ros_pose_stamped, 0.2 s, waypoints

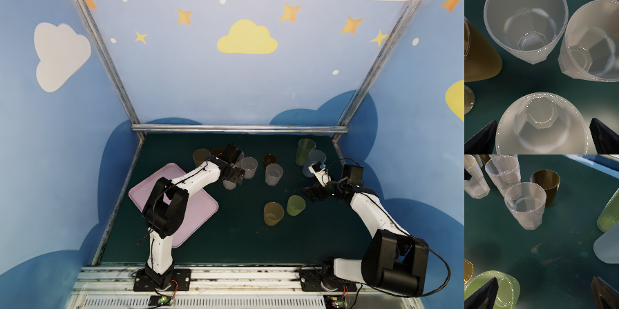R 338 -281 133, 59 48 -65, 64 -77 0, 97. L 416 57 89, 46 -18 -87, -35 -94 1, 98. Camera -115 65 879, 64 -1 -77, 0 -100 2
right_pose: {position: {x: 0.3384, y: -0.2813, z: 0.1327}, orientation: {x: -0.855, y: -0.306, z: -0.395, w: 0.142}}
right_gripper: {position: 0.0969}
left_pose: {position: {x: 0.4162, y: 0.0574, z: 0.0890}, orientation: {x: 0.951, y: -0.173, z: 0.253, w: 0.049}}
left_gripper: {position: 0.0976}

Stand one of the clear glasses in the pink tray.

right_pose: {position: {x: 0.3382, y: -0.2813, z: 0.1326}, orientation: {x: -0.855, y: -0.306, z: -0.395, w: 0.142}}
left_pose: {position: {x: 0.4162, y: 0.0601, z: 0.0812}, orientation: {x: 0.951, y: -0.170, z: 0.255, w: 0.043}}
